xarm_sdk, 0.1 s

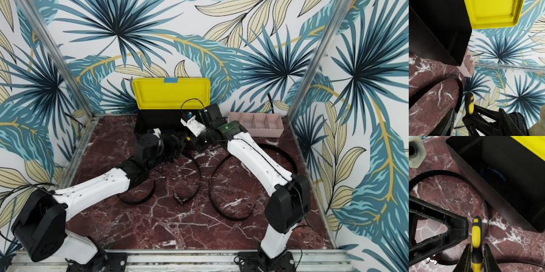R 383 -33 237, 41 50 -76, 77 -64 -1, 13. L 383 6 250, 75 -61 -25, 19 -16 97, 51. Camera -106 -59 894, 62 -2 -79, -1 -100 2
right.set_servo_cartesian([383.0, -33.2, 237.1, -179.5, -40.3, 49.8])
right.set_gripper_position(118)
left.set_servo_cartesian([383.3, 6.5, 249.9, 104.7, -0.2, 50.6])
left.set_gripper_position(463)

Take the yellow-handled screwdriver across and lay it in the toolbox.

right.set_gripper_position(2)
left.set_servo_cartesian([391.0, -0.7, 240.4, 105.6, -0.2, 50.6])
left.set_gripper_position(458)
